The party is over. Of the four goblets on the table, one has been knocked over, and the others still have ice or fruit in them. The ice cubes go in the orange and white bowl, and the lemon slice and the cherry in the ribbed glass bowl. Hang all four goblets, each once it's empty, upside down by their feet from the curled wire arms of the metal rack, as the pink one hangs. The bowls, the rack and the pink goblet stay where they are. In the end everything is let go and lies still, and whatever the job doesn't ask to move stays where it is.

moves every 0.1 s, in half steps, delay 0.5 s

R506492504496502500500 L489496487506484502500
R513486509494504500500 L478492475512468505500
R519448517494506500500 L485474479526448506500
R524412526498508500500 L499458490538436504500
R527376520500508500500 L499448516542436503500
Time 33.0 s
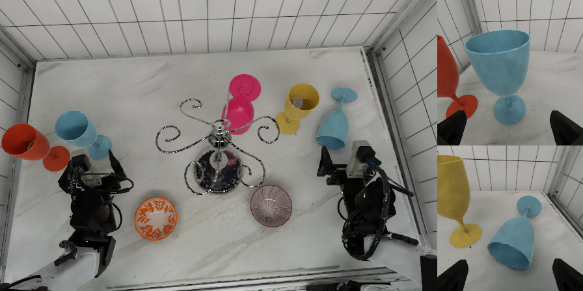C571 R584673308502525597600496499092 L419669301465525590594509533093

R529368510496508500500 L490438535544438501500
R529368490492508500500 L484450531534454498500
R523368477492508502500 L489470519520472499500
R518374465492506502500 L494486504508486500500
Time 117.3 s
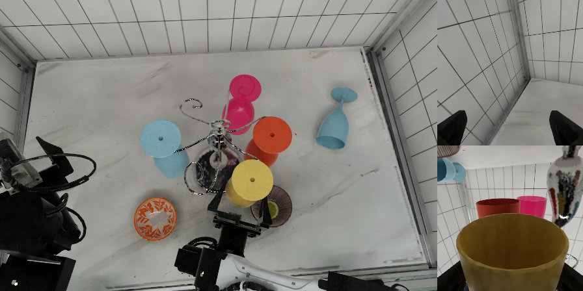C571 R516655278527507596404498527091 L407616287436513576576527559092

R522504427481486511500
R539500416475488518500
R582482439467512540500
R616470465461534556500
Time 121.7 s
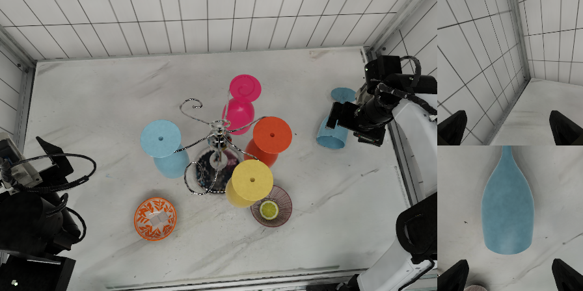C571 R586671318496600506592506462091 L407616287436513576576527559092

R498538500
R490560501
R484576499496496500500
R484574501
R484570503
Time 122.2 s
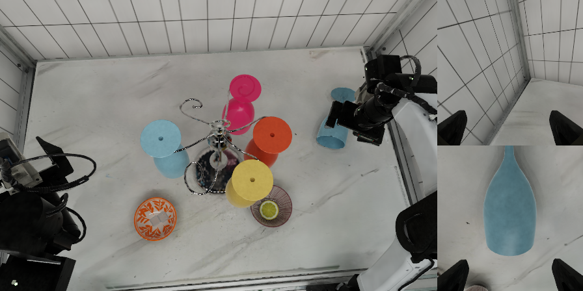C571 R586671318495600507592507462091 L407616287436513576576527559092

R490560499
R492556500500498500500
R492548494496498500500
R493544490
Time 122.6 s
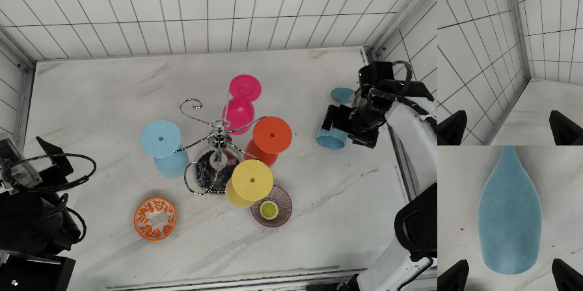C571 R585679319495600507592507462091 L407616287436513576576527559092

R500524494498500500500
R508506500500502500500
R508500502500502500494
R504500500500502500494
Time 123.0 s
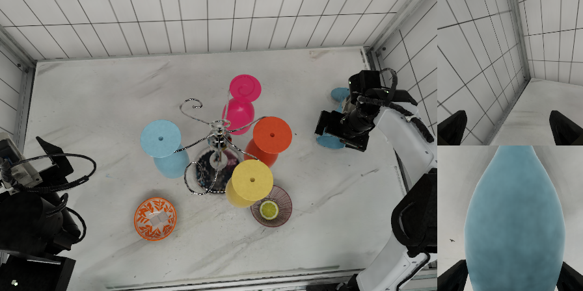C571 R584687319495600507592507463091 L407616287436513576576527559092

R502500500500502500488
R502500498500502500488
R502500498500500500488
R504500498500500500488
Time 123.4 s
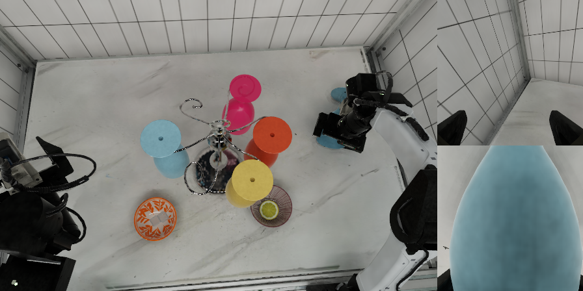C571 R584690319495600506592507463090 L407616287436513576576527559092

R502500498500500500494
R502500498500500500494
R495476490498498500494
R485450479496496500504
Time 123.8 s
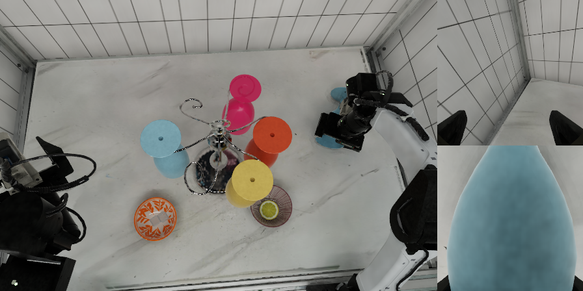C571 R584690319495600507592507462081 L407616287436513576576527559092

R485420479494496500500
R491392481
R492388496506496500500
R492402500510496499500
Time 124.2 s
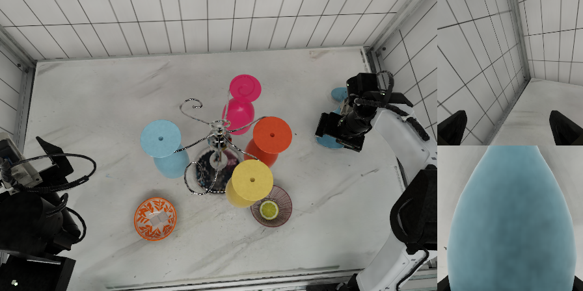C571 R584690320495600507592507462080 L407616287436513576576527559092

R494436496506498498500
R498466496
R500482496500500500500
R504488498
